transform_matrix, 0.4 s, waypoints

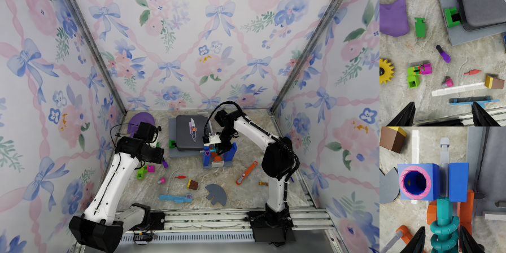R 322 -78 133, -16 25 -96, 99 9 -14, 45. L 238 249 233, 36 -6 -93, -18 -98 0, 70. Camera -116 85 900, 62 -1 -78, -1 -100 0
right matrix: -0.053 0.985 -0.162 0.322 0.964 0.093 0.247 -0.078 0.259 -0.143 -0.955 0.133; gripper: 0.045
left matrix: 0.918 -0.178 0.355 0.238 -0.166 -0.984 -0.063 0.249 0.361 -0.001 -0.933 0.233; gripper: 0.070

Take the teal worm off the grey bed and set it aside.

right matrix: -0.046 0.987 -0.157 0.325 0.965 0.085 0.249 -0.080 0.259 -0.140 -0.956 0.136; gripper: 0.044
left matrix: 0.917 -0.178 0.356 0.238 -0.166 -0.984 -0.063 0.249 0.362 -0.002 -0.932 0.233
